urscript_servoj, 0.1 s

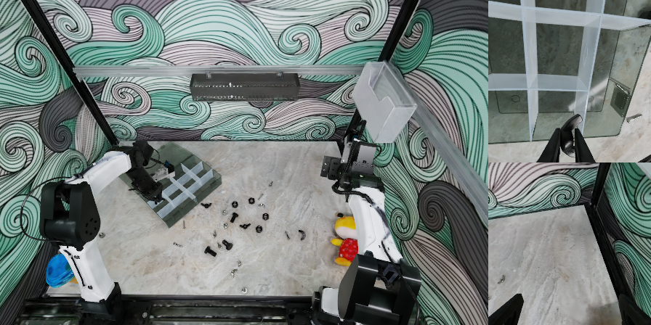R joints -14 78 66 -27 -2 -2, 400 -399 245, 76 -15 -64, -20 -98 0, 92. L joints -4 113 89 -66 9 32, 367 252 92, -1 -16 -99, -60 -79 14, 14. Camera -109 -85 866, 64 1 -76, 1 -100 -1
servoj([-0.2497, 1.3659, 1.1482, -0.4669, -0.0433, -0.0319]) # right
rq_move(0) # right
servoj([-0.0716, 1.9672, 1.5458, -1.1516, 0.1504, 0.5545]) # left
rq_move(217) # left

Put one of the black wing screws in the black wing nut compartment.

servoj([-0.0733, 1.9987, 1.5814, -1.1479, 0.1669, 0.5716]) # left
rq_move(255) # left
